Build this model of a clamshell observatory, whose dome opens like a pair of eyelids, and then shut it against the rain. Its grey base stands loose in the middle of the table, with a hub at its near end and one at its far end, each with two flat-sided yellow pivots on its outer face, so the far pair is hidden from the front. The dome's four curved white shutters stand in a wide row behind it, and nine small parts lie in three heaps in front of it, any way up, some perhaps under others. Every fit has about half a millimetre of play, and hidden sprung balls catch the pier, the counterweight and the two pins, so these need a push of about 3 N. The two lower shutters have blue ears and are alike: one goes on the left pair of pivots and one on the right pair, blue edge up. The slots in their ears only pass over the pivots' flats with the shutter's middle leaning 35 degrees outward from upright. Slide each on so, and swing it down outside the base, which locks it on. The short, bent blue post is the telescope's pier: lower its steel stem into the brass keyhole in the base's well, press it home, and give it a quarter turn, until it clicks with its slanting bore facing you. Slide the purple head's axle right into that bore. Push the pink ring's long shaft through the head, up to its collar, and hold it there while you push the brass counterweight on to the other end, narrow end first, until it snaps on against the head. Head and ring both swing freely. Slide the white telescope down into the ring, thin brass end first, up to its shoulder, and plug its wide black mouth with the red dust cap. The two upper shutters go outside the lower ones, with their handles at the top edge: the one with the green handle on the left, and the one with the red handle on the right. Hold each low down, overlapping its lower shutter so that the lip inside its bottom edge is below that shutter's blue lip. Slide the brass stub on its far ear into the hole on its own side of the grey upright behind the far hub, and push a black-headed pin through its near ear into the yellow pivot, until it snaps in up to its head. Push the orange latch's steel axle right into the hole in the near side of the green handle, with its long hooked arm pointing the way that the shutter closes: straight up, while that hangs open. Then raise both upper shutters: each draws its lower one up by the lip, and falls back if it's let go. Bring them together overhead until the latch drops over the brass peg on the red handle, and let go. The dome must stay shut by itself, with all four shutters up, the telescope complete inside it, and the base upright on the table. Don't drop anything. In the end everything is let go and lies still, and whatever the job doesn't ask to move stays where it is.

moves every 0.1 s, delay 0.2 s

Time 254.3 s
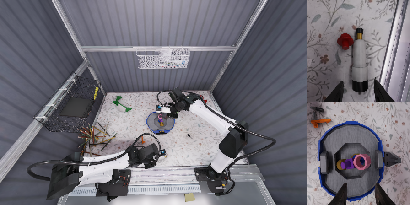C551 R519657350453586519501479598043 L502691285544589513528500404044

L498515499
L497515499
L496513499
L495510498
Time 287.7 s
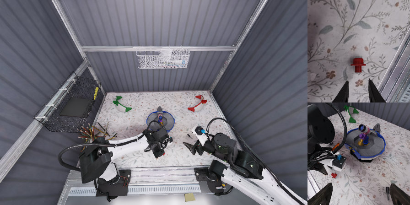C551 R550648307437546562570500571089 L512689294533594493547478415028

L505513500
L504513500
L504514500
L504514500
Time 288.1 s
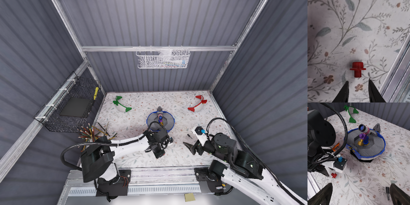C551 R550648307437546562570500571089 L513691294533594494547478415028

L504513500
L503511500
L502509500
L502508500
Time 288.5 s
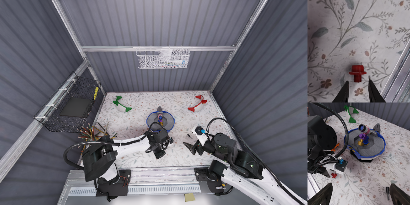C551 R550648307437546562570500571089 L514693293533594493547478415028

L501508500
L501507500
L501508500
L501508500
L501508500
L501508500
L500508500
L500506500
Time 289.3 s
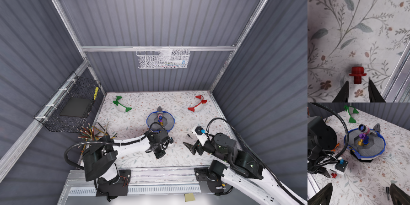C551 R550648307437546562570500571089 L514693293534594494547478415028

L500503500
hold
hold
hold
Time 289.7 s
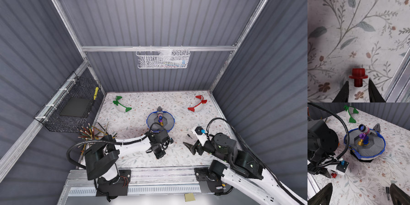C551 R550648307437546562570500571089 L514695293533594493548477415028

hold
hold
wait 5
L500500500500500500473
L500500500500500500473
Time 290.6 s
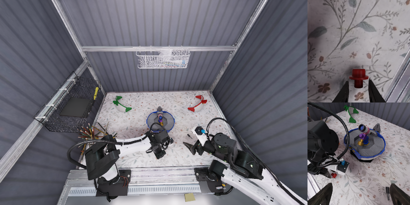C551 R550648307437546562570500571089 L514695293532594493549477416028

L501500500500500500489
L500500500500500500489
L500500500500500500489
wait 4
L500489500
L500479500
L500467502500497500490
L502456505500495498490
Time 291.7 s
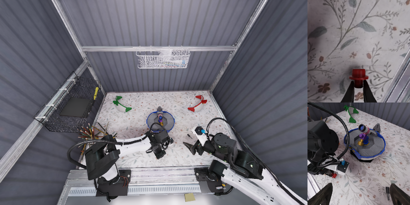C551 R550648307437546562570500571089 L514695293532594493549477416012

L502447510499490497490
L500444514497485498490
L497446518495480499490
L494449520493477499490
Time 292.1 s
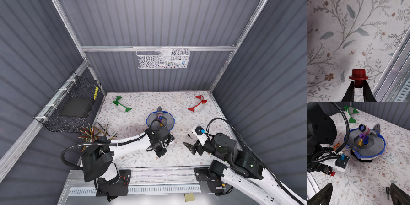C551 R550648307437546562570500571089 L515685295533594494552476418012

L492452519492475499490
L493452518491474499490
L494454517491474498490
L495457517490474498490
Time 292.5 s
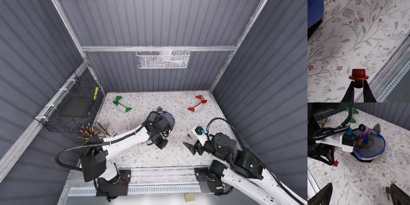C551 R550648307437546562570500571089 L515672303535594498569473433012

L494464517489475498490
L495468517488475498490
L496472517488475498490
L496474517488475498490
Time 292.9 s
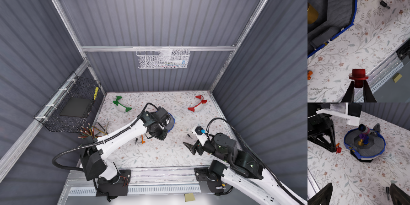C551 R550648307437546562570500571089 L515659310538593502583467454012

L497476518488474497490
L497478519488474497490
L497481520488474497490
L498483520489475496490
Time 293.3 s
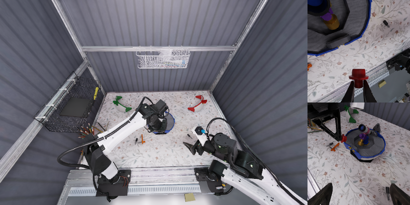C551 R550648307437546562570500571089 L514653318539592504591463480012

L497486520489475496490
L498488520489475495490
L499491521489476495490
L499493519490478495490
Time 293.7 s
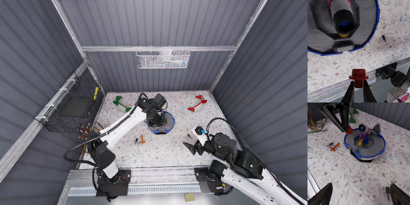C551 R550648307437546562570500571089 L513650325540592506591460506012

L500494516491482496490
L500495512493485496490
L501494510495488495490
L500495509496489495490
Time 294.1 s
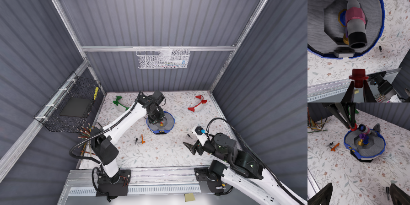C551 R550648307437546562570500571089 L513650332540591506587460529012

L501496510496490495490
L501498511496491496490
L501499510496492496490
L501498508497494497490
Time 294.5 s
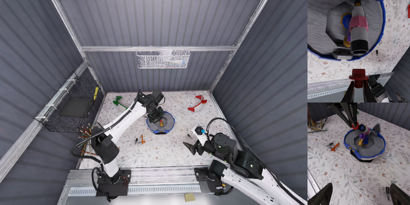C551 R550648307437546562570500571089 L512650334541591507583459539012

L502494505499496496490
L502492503500498496490
L502492503500499497490
L501493502500499497490
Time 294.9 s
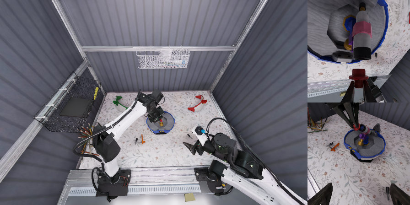C551 R550648307437546562570500571089 L512652336541591507580460545012

L500493502
L501493502
L501493502
L501493502
L501493502
L500493502
L500493502
L500493502
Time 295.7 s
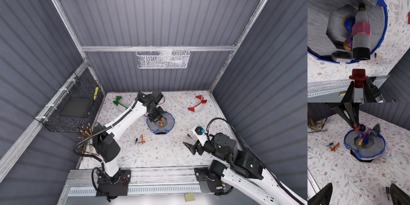C551 R550648307437546562570500571089 L512652336541591507580460545012

L501493501
L501494501
L501494501
L501493501
L501494501
L501493501
L501494501
L501494501
L501494501
L501494501
L501494501
L501494501
L500495501
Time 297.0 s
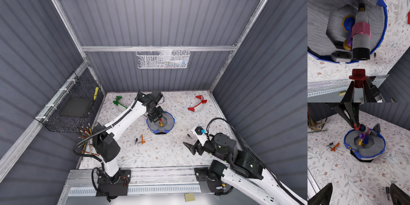C551 R550648307437546562570500571089 L512652336542590507579460546012

L500497500
L500498500
L500498500
L500498500
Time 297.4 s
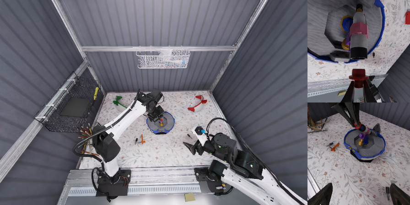C551 R550648307437546562570500571089 L513651336543590507579458546012

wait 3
L499501501
L499503503
L499505504500501501490
L500507505
L501508505
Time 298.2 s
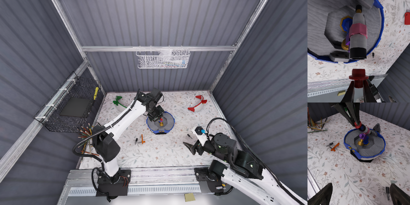C551 R550648307437546562570500571089 L512650337543590508578458546012

L501509506
L501508505
L501507504
L502505502
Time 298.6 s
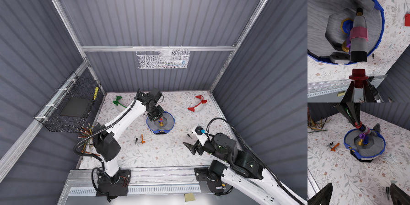C551 R550648307437546562570500571089 L512651338543590508578459547012

L502505502
L502505502
L502505502
L501505502
L501505501
L501505501
L501505501
L501505501
L501505501
L501505501
L501505501
L501504501
L501503501
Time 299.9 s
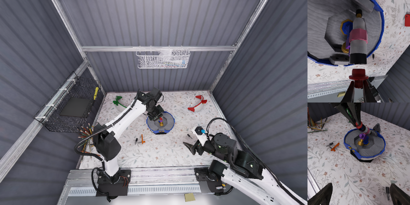C551 R550648307437546562570500571089 L512652339543590508579458546012

hold
hold
hold
hold
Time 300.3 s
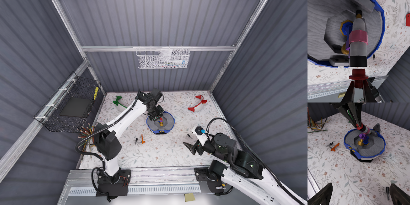C551 R550648307437546562570500571089 L513652339543590507579459545012

L500501499
L500502499
L500503500
L499503500
L499504500
L499505500
L499505500
L498505500
L498504500
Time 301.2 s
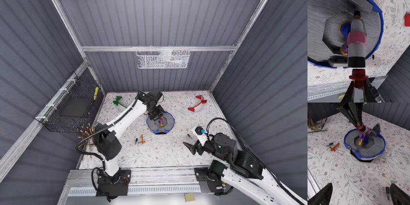C551 R550648307437546562570500571089 L513652339543590508579458545012

L498504499
L498504499
L498504499
L498504499
L498504499
L498504499
L498504498
L498504498
L499503499
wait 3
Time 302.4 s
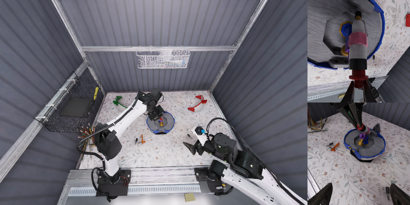C551 R550648307437546562570500571089 L513653340543590508579458545012

L499502501
L499503502
L499503503
L499503503
L500503503
L500502503
L500502503501500501490
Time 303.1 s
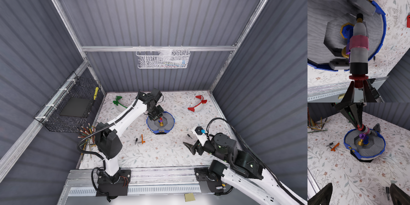C551 R550648307437546562570500571089 L512654340543590507579459545012

L500502502
L500500502
hold
hold
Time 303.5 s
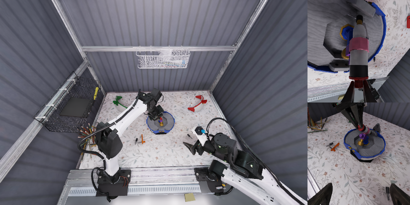C551 R550648307437546562570500571089 L512655341543590507579459545012

hold
L499500501501500501514
L499500501501500501514
L499500501501500501512
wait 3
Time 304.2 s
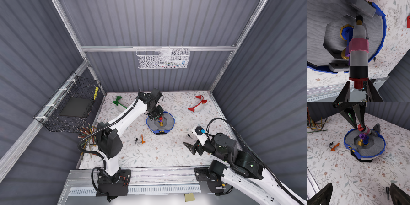C551 R550648307437546562570500571089 L512655341543590507579459545024

hold
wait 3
R505510506496501493460 L496490499
R510521512493503487460 L492482497
R515530517490504481460 L487476495500501500500
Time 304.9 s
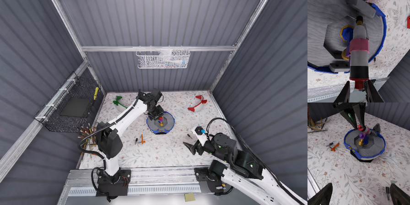C551 R550648307437546562570500571080 L512655341542590508580459545024

R515531515488503480475 L481476492501502502500
R515528514488501481484 L473484486502506505500
R515528514487500482500 L467491481504510508500
R516529514486499483500 L461498477506514510500
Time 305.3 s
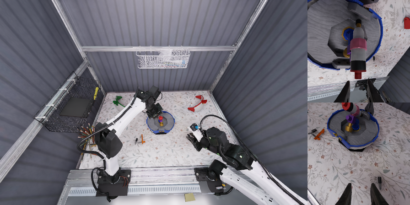C551 R555658313453564560575494566028 L509651342541591508581460543024

R515530513484499484500 L457507474507516512500
R509517507489497490500 L468507480505513509500
R508516507489497492500 L470512483506513509500
R510518508487497492500 L469515484506515509500
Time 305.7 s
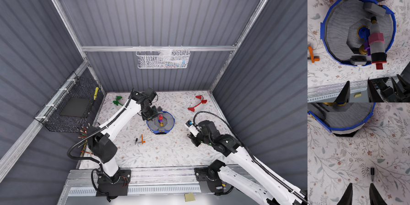C551 R560670319469581550576489564026 L500652336534594508589466532024

R509514507489498493500 L472514485505512508500
R509518507486497493500 L471514487506513508500
R510522506484496493500 L472517488507514508500
R510516507487497495500 L473518488506513508500
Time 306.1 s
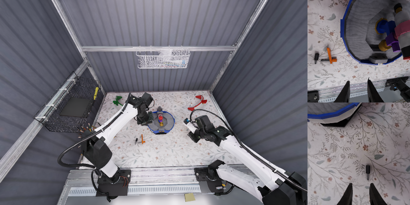C551 R563677324478589539575490565026 L492657331525597506595474519024

R509518506485497495500 L472521488506514508500
R509520505484496496500 L472523490506514508500
R509519505484496497500 L473523489505513508500
R506512499488497498500 L473525490505514508500
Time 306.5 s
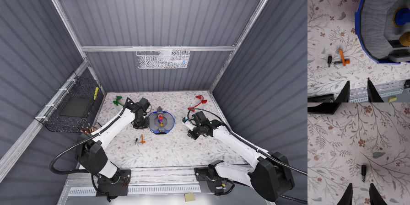C551 R567684328485595527575493566026 L484665326518598506598482505024

R502503493492496500500 L474526491505514508500
R499497491495497501500 L474526490504513508500
R499497491495498501500 L481517494504509506500
R499498490495498501500 L485514497504508504500
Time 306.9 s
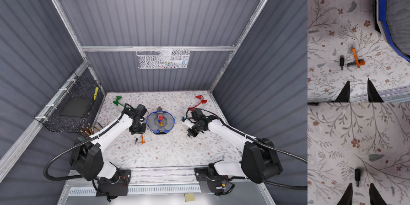C551 R569689331488597519574496567026 L477673323511599506599489493024

R499498490495498501500 L487512497503507503500
R499498490495498501500 L486514495502506503500
R499498490495499501500 L487512495502505504500
R499498490495499501500 L489509495502504503500
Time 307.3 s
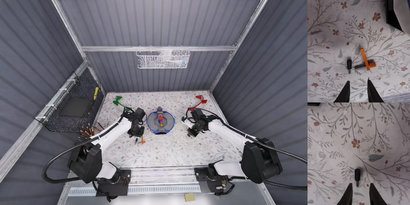C551 R569689331487597519573496568026 L473679321507600507599494484024

R499498491495499501500 L490507496502503502500
R500499492496499501500 L490506496502503502500
R500499493496499501500 L490507495501502502500
R500499493496499501500 L491507495501502503500
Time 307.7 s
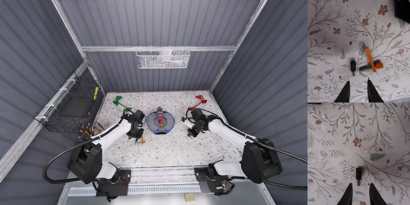C551 R569688330487598518573497568026 L470684320504600507598497479024

R500499493496499501500 L491506495501502502500
R500499493496500500500 L493503496
R500499494496500500500 L494501496
R500499494497500500500 L495499497
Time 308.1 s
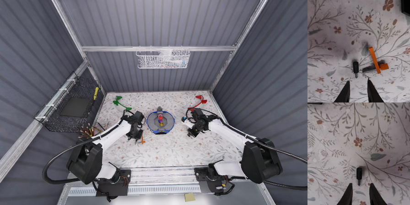C551 R569688330487598517573498569026 L469686319503600507597499476024

R500500494496500500500 L495499496
R501500493496500500500 L495499495
R501500493496500500500 L495499495
R500500493496500500500 L495500495
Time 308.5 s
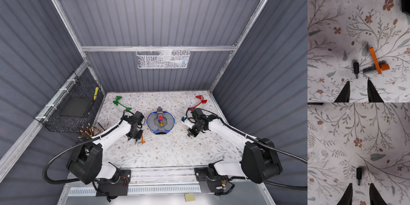C551 R569688330487598517573498569026 L469686319503600508597499475024

R500500493496500500500 L495500495
R500500493496500500500 L495500495
R501500494496500500500 L495500495
R501500494497500500500 L495500495
R500500494497500500500 L495500496
R500501494 L496500497
R500501494 L497500498
R500501495 L498500498
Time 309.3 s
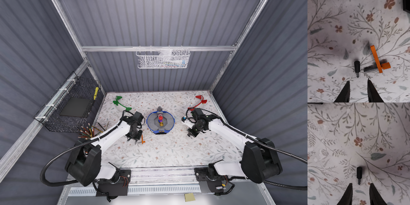C551 R569688330487598517573498569026 L468686319503600508597500475024

R500501495 L499500498
R501501495 L499500498
R501501495
R500501495
R500501495
R500501495
R500501495
R500501495
R500501495
R500501495
R500500497
hold
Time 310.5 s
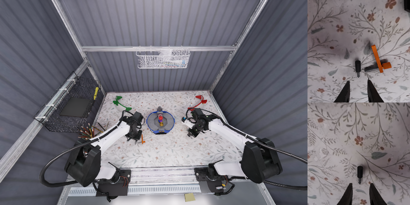C551 R569688329487598516573499569026 L468686319502600508597500476024

hold
hold
hold
R498509501 L500510501497499501500
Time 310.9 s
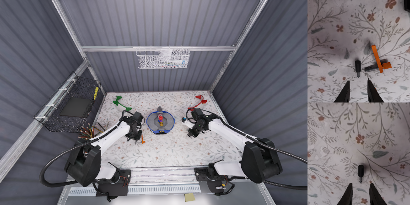C551 R569688329487598515572499569026 L468686319502600508597500476024

R498516501 L500517502495498502500
R498517501 L500519502495498502500
R499519500500501501500 L500520502495498502500
R499518498 L501517503497498501500
R499516498 L501515504
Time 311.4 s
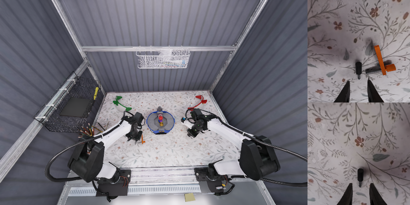C551 R568690330487598514572500569026 L467689318500600504597501476024

R499515498 L501515503
R500514498 L501515503
R500514497 L501513503
R500515496 L501513503
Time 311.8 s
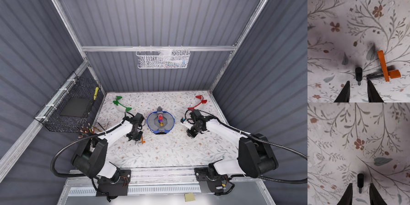C551 R568693330486598515573500569026 L467692319500600503597501476024

R500515496 L501513503
R500514496 L501513503
R500512495 L501511502
R500509496 L501508502
